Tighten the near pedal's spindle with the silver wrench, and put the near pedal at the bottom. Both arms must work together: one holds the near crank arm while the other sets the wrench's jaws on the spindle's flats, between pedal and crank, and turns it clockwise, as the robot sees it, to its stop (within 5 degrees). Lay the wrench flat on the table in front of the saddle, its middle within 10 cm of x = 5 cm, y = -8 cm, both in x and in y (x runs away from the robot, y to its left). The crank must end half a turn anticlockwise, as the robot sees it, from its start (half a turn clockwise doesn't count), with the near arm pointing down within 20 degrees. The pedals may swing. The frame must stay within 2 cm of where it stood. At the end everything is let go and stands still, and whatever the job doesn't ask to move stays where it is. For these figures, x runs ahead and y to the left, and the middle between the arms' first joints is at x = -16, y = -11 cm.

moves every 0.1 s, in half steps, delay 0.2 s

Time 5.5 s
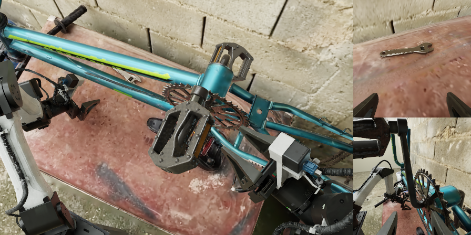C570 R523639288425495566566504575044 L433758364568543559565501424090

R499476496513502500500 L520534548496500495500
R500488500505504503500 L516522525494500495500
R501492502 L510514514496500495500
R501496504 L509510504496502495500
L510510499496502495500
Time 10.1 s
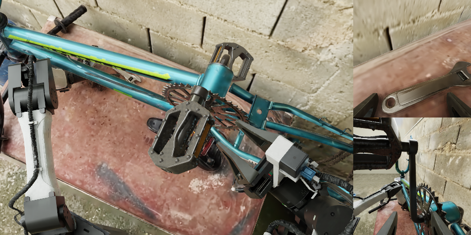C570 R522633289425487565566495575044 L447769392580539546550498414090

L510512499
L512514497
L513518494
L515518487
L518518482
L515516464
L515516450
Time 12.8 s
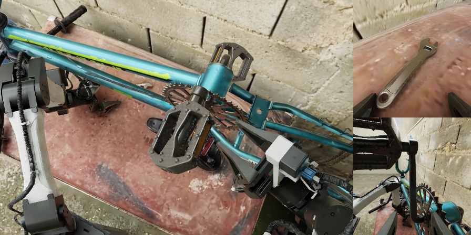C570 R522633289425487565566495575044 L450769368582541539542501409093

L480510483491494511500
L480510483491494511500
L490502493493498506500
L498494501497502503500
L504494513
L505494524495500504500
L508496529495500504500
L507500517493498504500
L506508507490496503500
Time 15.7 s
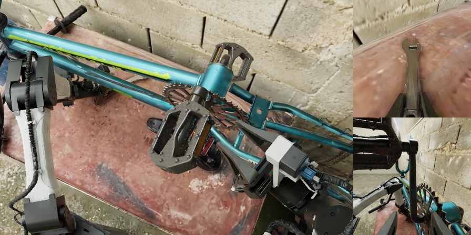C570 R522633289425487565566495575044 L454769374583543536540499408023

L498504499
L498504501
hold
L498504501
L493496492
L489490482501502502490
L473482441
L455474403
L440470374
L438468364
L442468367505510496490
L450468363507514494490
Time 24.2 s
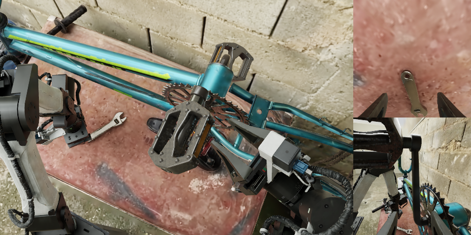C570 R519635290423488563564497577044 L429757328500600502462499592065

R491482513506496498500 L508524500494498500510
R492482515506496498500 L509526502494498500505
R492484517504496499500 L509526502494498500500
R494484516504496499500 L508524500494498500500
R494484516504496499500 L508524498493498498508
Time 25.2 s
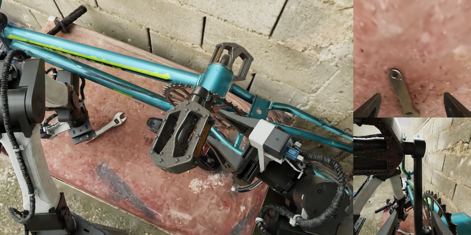C570 R515633292419487558558496581044 L430761334500600502460498592082

R496490522 L507524488494500500500
R492490521 L505526482492500500500
R490488522 L506530484492498500500
R491488526 L506532486492500500500
R494490529 L505532490
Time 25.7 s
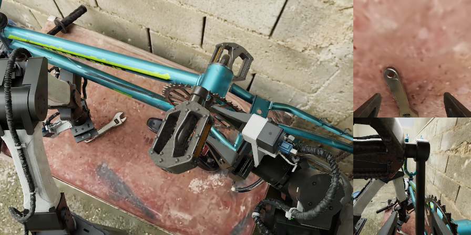C570 R512632294417487555556495583044 L431763335500600501460499592082

R495492533501506502500 L505530494
R497494532499508502500 L504528493
R502494529499508502500 L504530491
R505492524500508500500 L504532491
R509492522500508500500 L504532491
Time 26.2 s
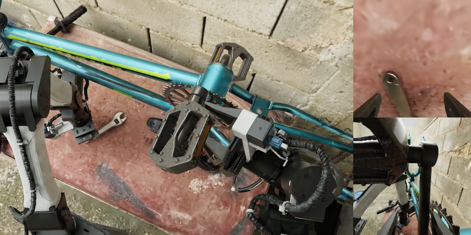C570 R509631295416487553554494584044 L431766335500600500460500592082

R508492521500508500500 L504532491
R508492519501506502500 L504528491
R508492519502506501500 L504528491
R507492517 L504526491
R503496512 L504524491
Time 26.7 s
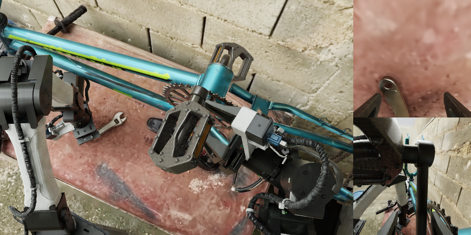C570 R509631296417488555556495583044 L431768335500600500460500592082

R502496506502502499460 L504520491496500499460
R501498502502502499460 L504516491496500499460
R500498500500500500480 L504516491496500499460
R500500500498500501488 L504516491496500499460
R500500500498500501488 L504516491496500501466
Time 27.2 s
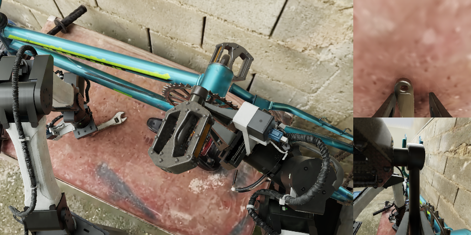C570 R510631298418487556557494582014 L431769335500600500460500592039

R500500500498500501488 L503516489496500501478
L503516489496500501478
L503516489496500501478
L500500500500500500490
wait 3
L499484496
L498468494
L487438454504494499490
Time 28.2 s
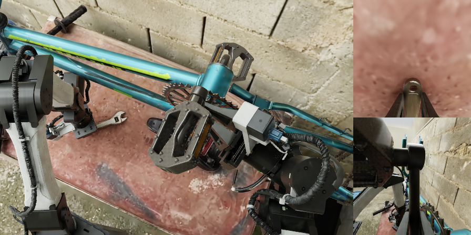C570 R510631298418487556557494582014 L431769335501600500460500592023

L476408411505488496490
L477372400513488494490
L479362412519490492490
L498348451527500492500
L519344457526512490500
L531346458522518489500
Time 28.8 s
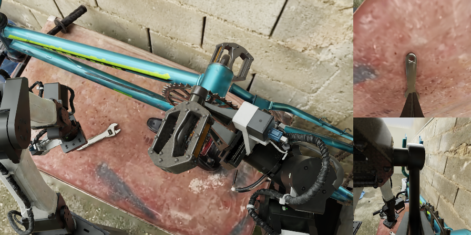C570 R510631298418487556557494582014 L428748322502599510454492588000

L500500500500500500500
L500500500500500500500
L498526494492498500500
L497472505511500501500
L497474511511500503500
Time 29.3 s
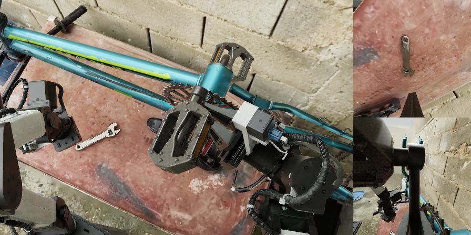C570 R510631298418487556557494582014 L430734321506598521455484588000

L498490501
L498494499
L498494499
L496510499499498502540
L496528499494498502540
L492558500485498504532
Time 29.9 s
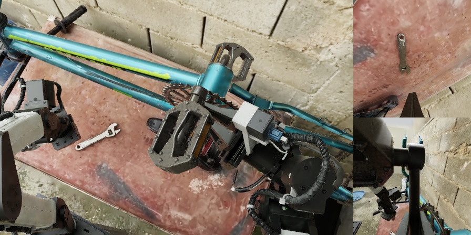C570 R510631298418487556557494582014 L430731323505597525456480587007

L490582501479496506508
L489570512485496506500
L486554525492496509500
L486544531496496509500
L486546525494498508500
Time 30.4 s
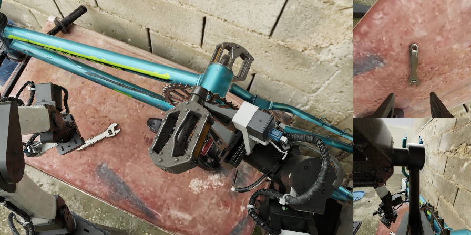C570 R510631298418487556557494582014 L430742319505599512455492589046

L490544515494498508500
L490538509493498506500
L490532509495498506500
L490528509495498506500
L490526509495498506500
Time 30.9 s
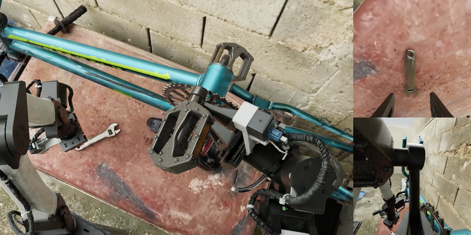C570 R510631298418487556557494582014 L429750323503600508454494589046

L492526507495498506500
L491528505495498506500
L492524502495498506500
L492520500495498506500
L494514502497498505500
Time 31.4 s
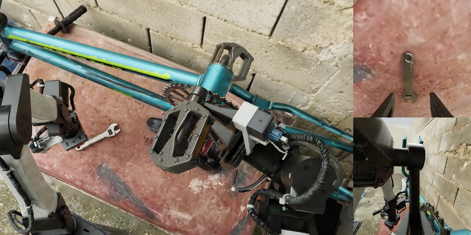C570 R510631298418487556557494582014 L428753324502600506453496588046

L494512502
L494512500
L494512500
L496510499
L498504499
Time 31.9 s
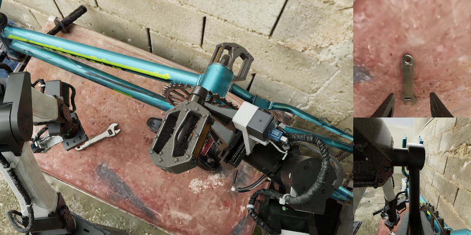C570 R510631298418487556557494582014 L428754324501600505453496588046

hold
hold
hold
L500506500
L501512498498500501500
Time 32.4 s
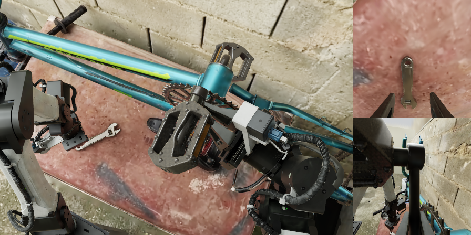C570 R510631298418487556557494582014 L427755324500600504453496588046

L503518495496500499500
L503516497
L502514499
L502514499498502501500
L503516497
L503514497498502499500
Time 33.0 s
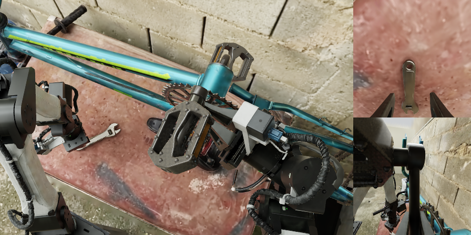C570 R510631298418487556557494582014 L427758323500600502453498588046

L503514497
L501516498498500499500
L501518498
L503516495496500499500
L503514495
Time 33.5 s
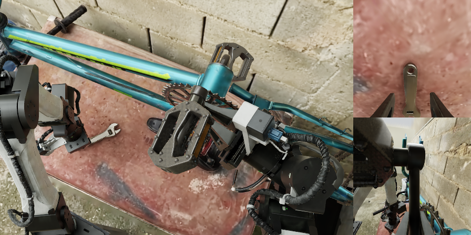C570 R510631298418487556557494582014 L428761323499600501453499588046

L503516497
L503518495
L503516495
L501516496
L501516498
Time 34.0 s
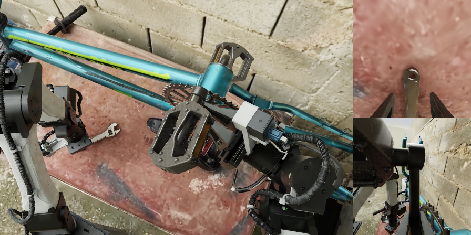C570 R510631298418487556557494582014 L428764323500600499453501588046

L499518498
L499516498
L500516500
L500516500
L501516498
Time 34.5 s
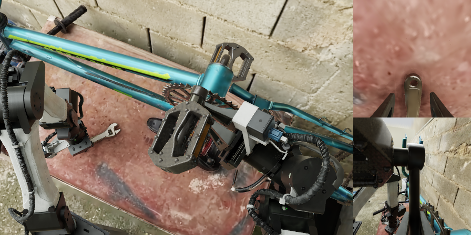C570 R510631298418487556557494582014 L428768322500600499453501588046

L501514496
L501512496
L501512496
L501510496
L500500500
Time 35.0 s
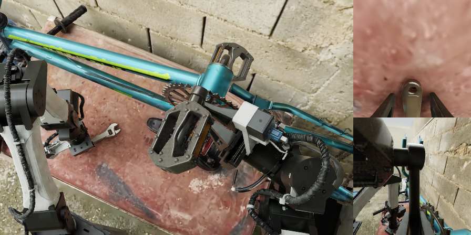C570 R510631298418487556557494582014 L428770322500600499453500588046

hold
L500498500
L500496500
L499494498
L501492498
L501490498
L501490498
L501490496
L501488498500500500460
L500486500500500500460
L501486498500500500474
L501486498500500500478
L501486498500500500478
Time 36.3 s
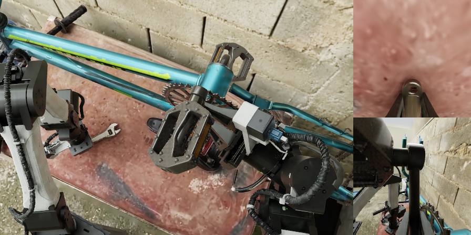C570 R510631298418487556557494582014 L428770322499600499453500588023

L501486498500500500478
L499486498
L501488498
L502492493
L503498489
L503500489
